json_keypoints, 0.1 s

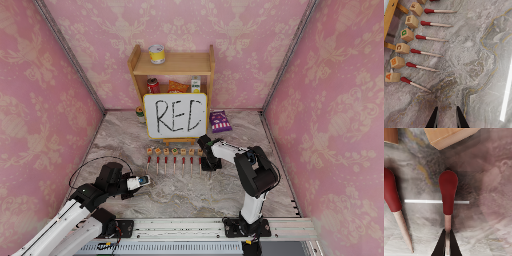R 278 -160 14, 4 0 -100, 0 -100 1, 5. L 165 174 114, 41 -50 -76, -91 -26 -32, 22. Camera -122 -64 874, 63 0 -78, -1 -100 -1
{"right": {"points": [273.6, -159.8, 133.8, 277.8, -147.9, 13.8, 277.9, -172.9, 13.9]}, "left": {"points": [115.6, 234.4, 205.0, 145.9, 168.7, 107.0, 184.3, 179.7, 120.6]}}

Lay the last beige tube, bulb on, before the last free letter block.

{"right": {"points": [273.6, -159.7, 133.8, 277.8, -150.3, 13.8, 277.8, -170.3, 13.9]}, "left": {"points": [116.4, 234.9, 204.3, 147.0, 171.4, 105.0, 185.1, 182.5, 118.5]}}
